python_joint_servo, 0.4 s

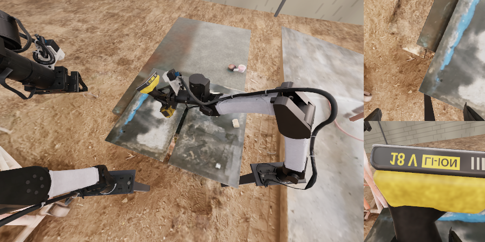R joints 52 126 85 32 -21 7, 335 156 207, 27 95 -13, 94 -29 -18, 44. L joints 14 78 97 -85 6 10, 272 428 316, 43 0 -90, 4 -100 1, 82. Camera -48 83 648, 49 -5 -87, -5 -100 2
right.servo_j([0.911, 2.194, 1.484, 0.563, -0.370, 0.129])
right.gripper.move(0.044)
left.servo_j([0.237, 1.361, 1.701, -1.488, 0.109, 0.181])
left.gripper.move(0.082)

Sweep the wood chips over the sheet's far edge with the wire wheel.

right.servo_j([1.042, 2.112, 1.432, 0.598, -0.267, 0.153])
right.gripper.move(0.000)
